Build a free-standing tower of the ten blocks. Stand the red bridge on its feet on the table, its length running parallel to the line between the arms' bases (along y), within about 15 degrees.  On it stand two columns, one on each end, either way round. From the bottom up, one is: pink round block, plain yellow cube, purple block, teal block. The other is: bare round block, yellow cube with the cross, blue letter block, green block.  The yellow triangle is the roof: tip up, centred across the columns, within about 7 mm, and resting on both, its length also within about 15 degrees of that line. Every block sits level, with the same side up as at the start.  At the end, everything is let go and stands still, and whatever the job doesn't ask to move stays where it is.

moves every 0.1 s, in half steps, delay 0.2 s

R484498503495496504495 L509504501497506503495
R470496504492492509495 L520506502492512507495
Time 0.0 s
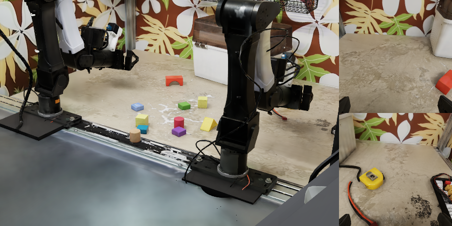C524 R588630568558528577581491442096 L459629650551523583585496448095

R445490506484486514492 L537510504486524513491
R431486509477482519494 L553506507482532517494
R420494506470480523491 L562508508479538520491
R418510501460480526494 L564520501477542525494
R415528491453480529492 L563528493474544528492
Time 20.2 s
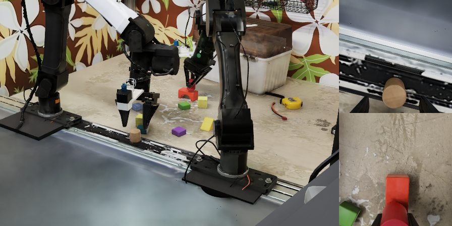C524 R514642615471594518554501584028 L475644540490594466405501532053

hold
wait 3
R506508500500506500490 L501512496
R512516498499510498490 L500522494
R512516498499510498490 L500536494
R509512495497508499490 L498544494
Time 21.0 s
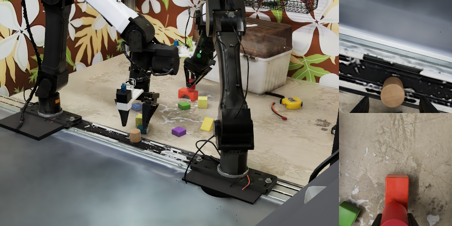C524 R515642616471594518555501584028 L474644540489594467405500532053

R506504498 L495542498
R503504497 L497532497
R503504497 L499520498
R503504497 L499514498
R503504497 L496512499
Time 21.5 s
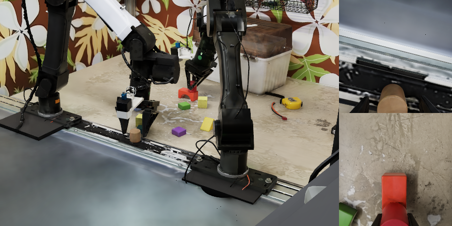C524 R515644616471594518556501583028 L475649539489594467406500533053

R503502497 L492512501
R503502497 L492512501
R503502497 L492512501
R502502495499500498527 L494510500
R502502495499500498527 L497506499
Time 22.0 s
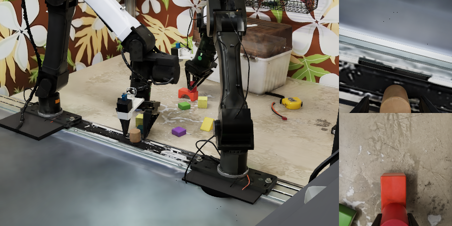C524 R516644616471594519557501582028 L475650539489594467406501533053

R503478497500500500519 L499504498502498499467
R503446503 L499502498502498499467
R523426494504504501500 L498502501500498500481
R544412485506508500500 L499500503500500500492
R541422484506508500500 L499500503500500500492
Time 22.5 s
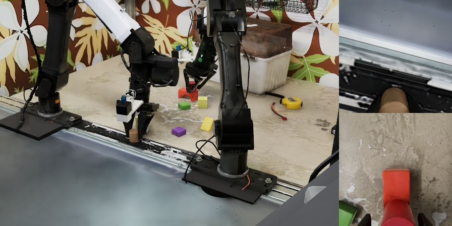C524 R517644614473595517558502581053 L474651539489594467405500532028

R551442476507510502500 L501480508501496502492
R555474469503510501500 L501462516501494502490
R559494463501510502500 L512440534501484502490
R561490473504512501500 L521420550500478500490
R546480486509508501500 L529418549498478494490
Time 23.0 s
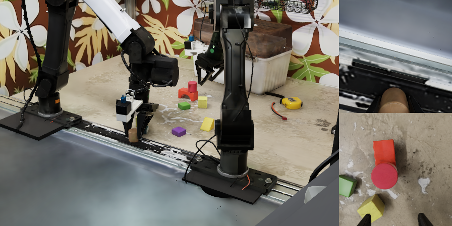C524 R529638608475595518566503575053 L473650540487594468405497531028

R547470490513506500500 L529424555498474494490
R555470488513508500500 L523432562499472498490
R541474490511504501500 L518446547500478500490
R549474488511506501500 L524446551499476498490
R552476486511506501500 L525446555499474496490
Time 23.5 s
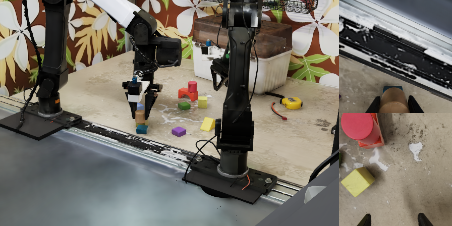C524 R541639603477595520574503568053 L479640552494594466401498513028

R562476477509508501500 L531446567499470496490
R567474475509510501500 L537446576498466494490
R556474483511508501500 L536452574498466494490
R537474490511504501500 L533460571499466496490
R513474500511498501500 L533468571499466498490
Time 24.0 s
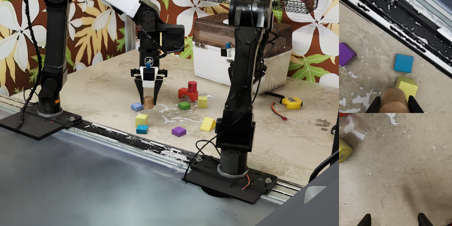C524 R555640597480596522580503559053 L484635565501594466400498493028

R498474505509494501500 L535474571499466498490
R492474507510492503500 L536482574499466498490
R490474508510492503500 L537486576499464498490
R490474508510492503500 L538488576499464498490
R488474508510494503500 L541488577499464496490
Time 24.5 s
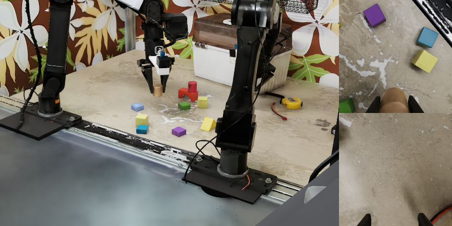C524 R558640596481595523581502558053 L490633579509594468404499471028

R490478508508494504500 L541490577499464496490
R494484506505496502500 L542490579499464496490
R495492504 L544490578501464496490
R499496503 L546490579500464494490
R501496502 L546492579502464493490
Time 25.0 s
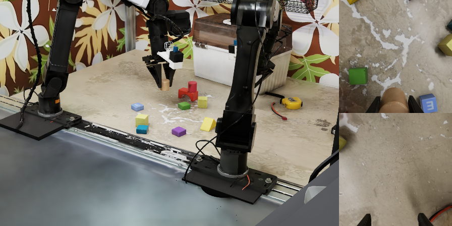C524 R557637597479594526580501560053 L495634594515594470414497449028

L545494582502464493490
L546496584502464495490
L544494578502466495490
L537492564502474495490
L531490553502478493490
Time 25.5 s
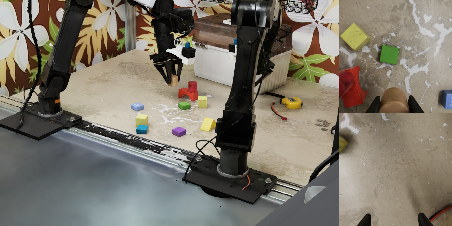C524 R557636597479594527580501560053 L502636608520594474427497431028

L527490548502480493490
L526488546504482492490
L526488544504484494490
L526488540504486494490
L522488535504490494490
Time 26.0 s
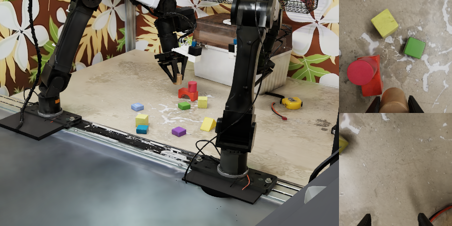C524 R557636597479594526580501560053 L504637615523594476436496423028

L519488531502490495490
L518488534502490493490
L520488535504490492490
L518488534504490492490
L518486528504492492490
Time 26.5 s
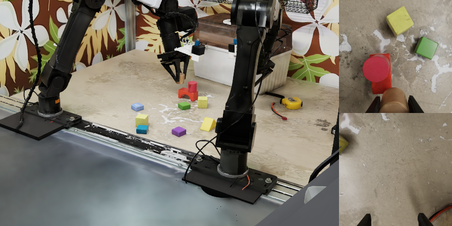C524 R557636597479594526580501560053 L506638618524594478440496420028

L517484524504496492490
L516484522504496494490
L515484520504498494490
L513486519504498494490
L512486517504498494490
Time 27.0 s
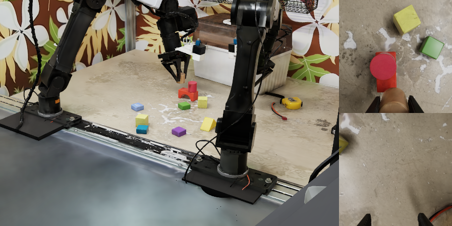C524 R557636597479594526580501560053 L507638619525594478442497419028

L510488516502498495490
L506492511
L504496505
hold
hold
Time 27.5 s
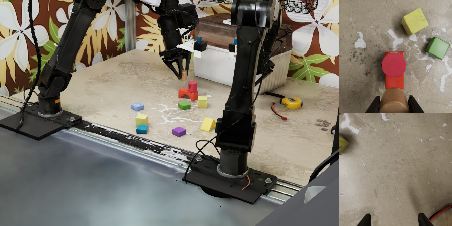C524 R557636597479594526580501560053 L508636621527594480443499418028

hold
L502512499
L502522499
L504536494
L504548486
L502546480
L502536482
L505520484
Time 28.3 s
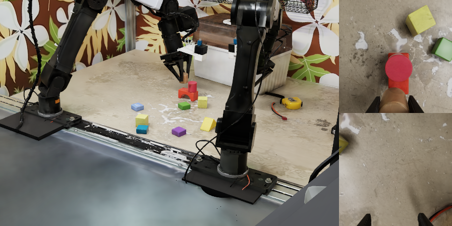C524 R557636597479594526580501560053 L509641622528594480443500418028

L502512487
L498512488
L494514489
L494514487
L494514487
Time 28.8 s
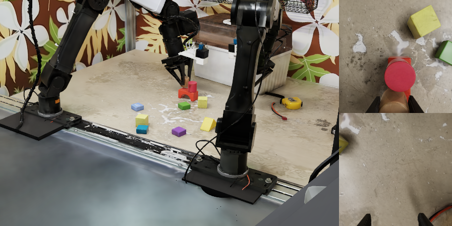C524 R557636597479594526580501560053 L510642621529594481444501417028

L494512487
L497508492
L499504496
hold
L498502501500500500527
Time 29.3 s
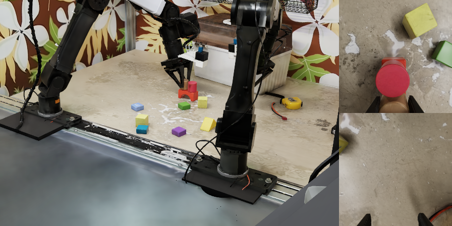C524 R557636597479594526580501560053 L509643620528594480443499418028

L498502501500500500527
L498480501500502500518
L498456501
R490500501500494500500 L497426497501506497500
R482500502500490500500 L497400492501508497500
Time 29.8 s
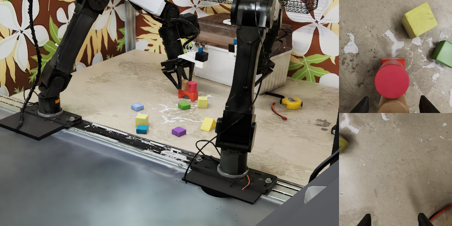C524 R557636597479594526580501560053 L509644619527594479443498418054

R473500503500486500500 L494388489503510497500
R461500503500476500500 L483380476502516495500
R452500502498470501500 L473376465502522495500
R449500500498468501500 L469378460501526496500
R442504499497462503500 L463388447501536496500
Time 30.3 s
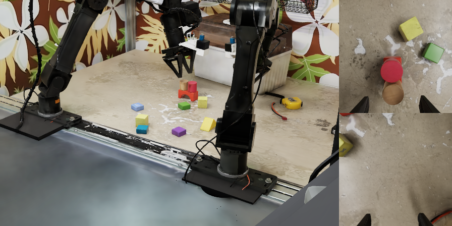C524 R554635598479594526575499567053 L509631618525594479440498420054

R437510496495458504500 L456400433501544496500
R447514495493466504500 L458424438499538496500
R440514493494462506500 L456438433497542497500
R436512492494458506500 L451448430496544495500
R426514494494452506500 L448460423498550494500
